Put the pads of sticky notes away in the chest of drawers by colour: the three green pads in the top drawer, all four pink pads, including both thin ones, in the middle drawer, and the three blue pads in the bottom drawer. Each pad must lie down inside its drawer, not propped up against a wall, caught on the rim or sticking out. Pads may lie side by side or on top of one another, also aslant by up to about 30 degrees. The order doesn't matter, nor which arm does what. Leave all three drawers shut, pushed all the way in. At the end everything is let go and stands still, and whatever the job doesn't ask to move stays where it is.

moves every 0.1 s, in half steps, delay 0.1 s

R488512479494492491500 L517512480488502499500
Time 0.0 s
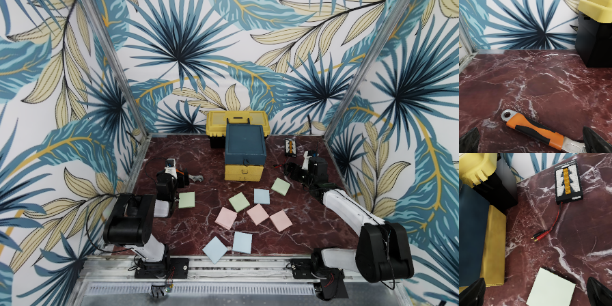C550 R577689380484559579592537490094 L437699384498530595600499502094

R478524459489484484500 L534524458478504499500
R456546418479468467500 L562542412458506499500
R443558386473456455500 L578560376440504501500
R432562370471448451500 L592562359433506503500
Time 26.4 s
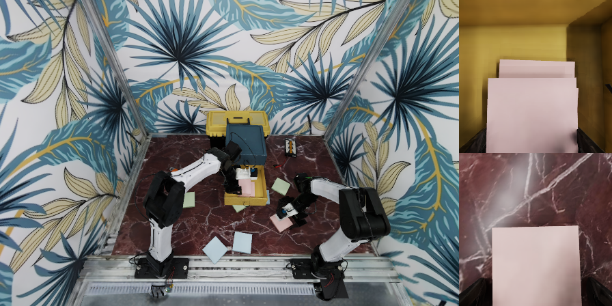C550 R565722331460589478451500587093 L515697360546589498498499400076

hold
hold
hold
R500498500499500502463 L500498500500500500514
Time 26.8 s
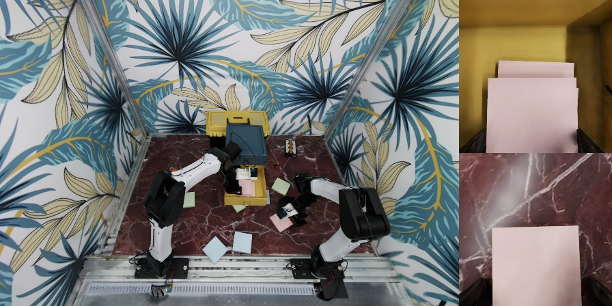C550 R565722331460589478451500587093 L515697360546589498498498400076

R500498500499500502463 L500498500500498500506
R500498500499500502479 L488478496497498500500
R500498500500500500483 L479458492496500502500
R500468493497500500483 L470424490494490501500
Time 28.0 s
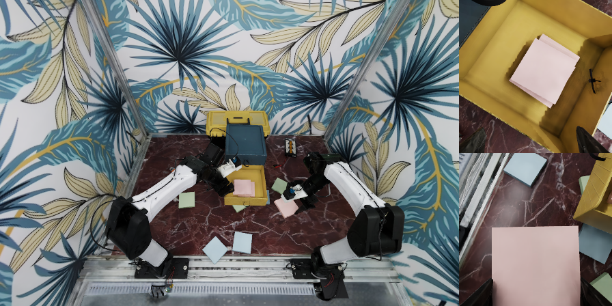C550 R563684335455587481462501592075 L498682355548583527557494418082

R395450606498568486490 L396456530543368475500
R374484621498568489490 L411484519541388481500
R370500636506568492490 L423506518539404484500
R379526620512556501490 L447522511528438493500
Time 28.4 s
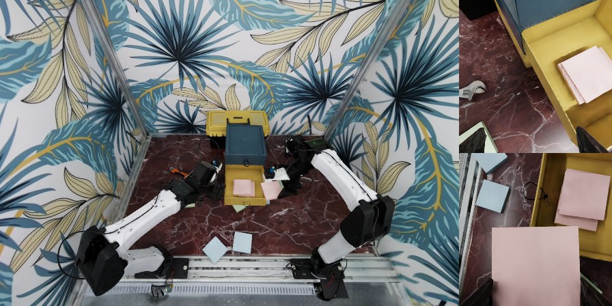C550 R546676347456589488484505599074 L486683353530574560591496458082

R387542603517544510490 L467528501518466499500
R421562574517528510490 L481502509517482497500
R445578554517514510490 L488484513517488497500
R470572537514506505490 L489470519517488497500
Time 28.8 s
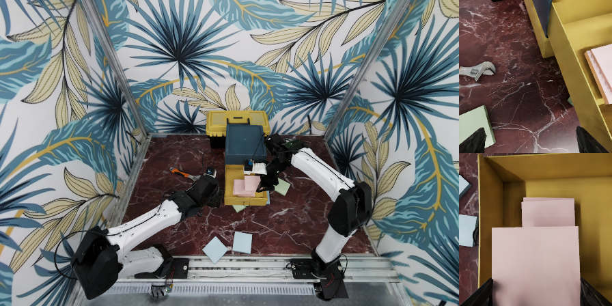C550 R531685356455589495500506600074 L482691351521573565596498472082

R479558529510502503490 L490470517517490497500
R481528529513500502490 L489472514516492499500
R484510525515502503490 L488472513514492498500
R488502523513502502490 L489478512512492501500
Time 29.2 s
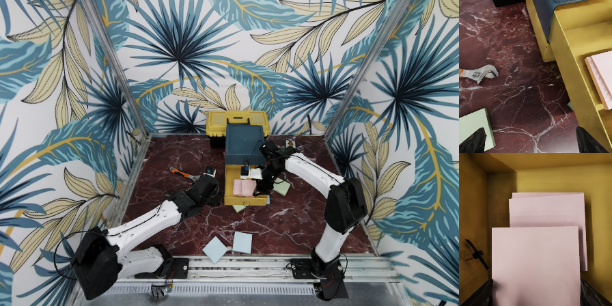C550 R529694357456589494500507600075 L482689352520571568597497474082

R492500521512502504490 L492488507506494502500
R493498520510502503490 L495498504
R493498520510502503490
R495500516510502503490
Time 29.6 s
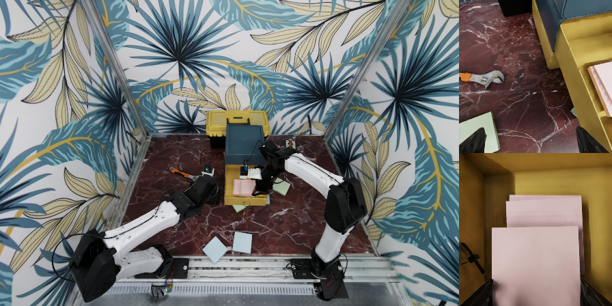C550 R528694358455589496500505600075 L480687353518568571597499477082

R496500512507502500490
R497498508
R499494504
R500494503
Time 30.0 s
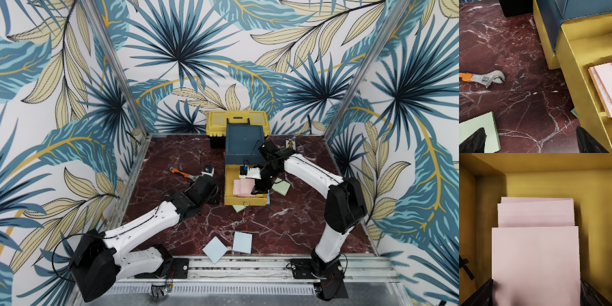C550 R527695359455589499501502600075 L480687353518568571597499477082

R502494501
R502494501
R500494500
R500494500
R500494500
R500494500
R500494500
R500496500
R500496500
R500496500
R500496500
hold
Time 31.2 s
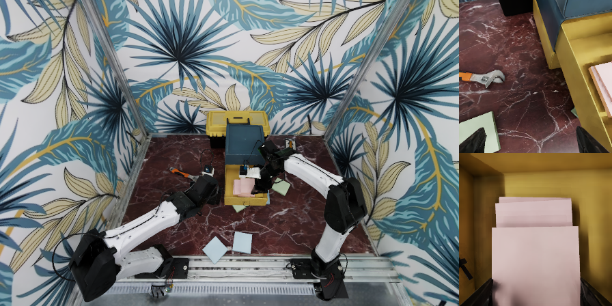C550 R527695360455589499501501600074 L480687353517568571597499477082

hold
hold
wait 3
R500498500500500503514
R500498500500500503509
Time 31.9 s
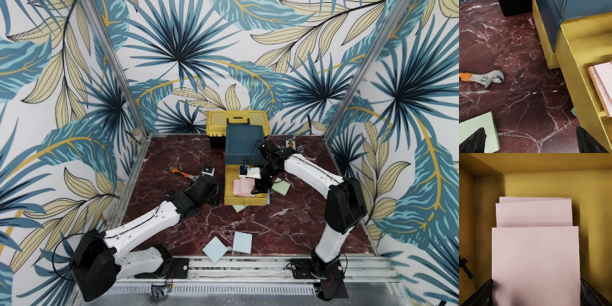C550 R527695360455589499501501600075 L481687353518568571597499477082

R508472493499502502507
R514448488496502502500
R509420487496522509500
R502404487495540516500
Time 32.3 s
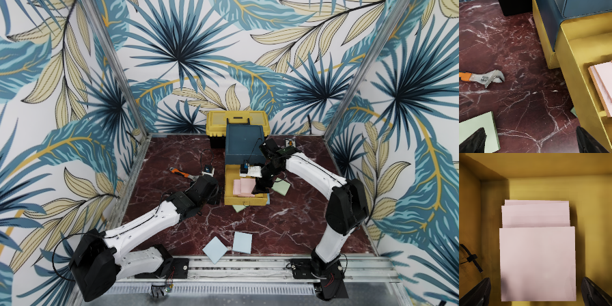C550 R528690359454589501502500600084 L480687353518568571597499477082

R495416479496572532500
R488430476502596544500
R491456468510610550500
R488464476521618553500
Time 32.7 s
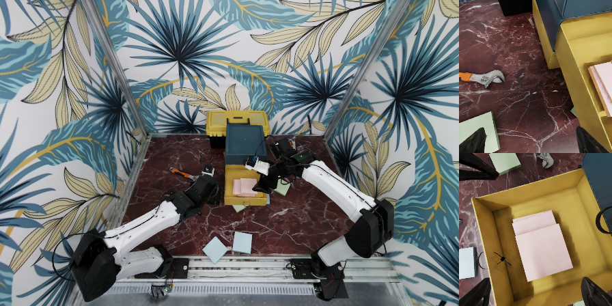C550 R529676353446582519533500594084 L480687353518568571597499477082

R492468487534618552500
R499468494541620552500
R504472495546612549500
R510470497548606546500
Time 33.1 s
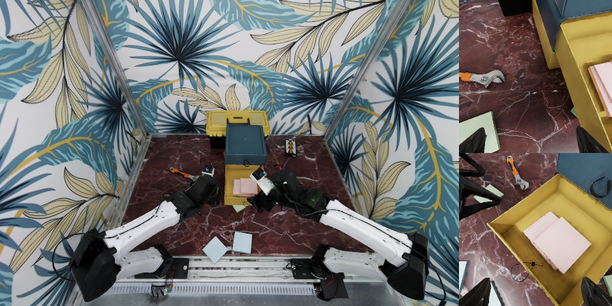C550 R526674338449564557574499567084 L480687353518568571597499477082

R509484492547600544500
R507498483548596546500
R498544479542580538500
R492584474536566529500
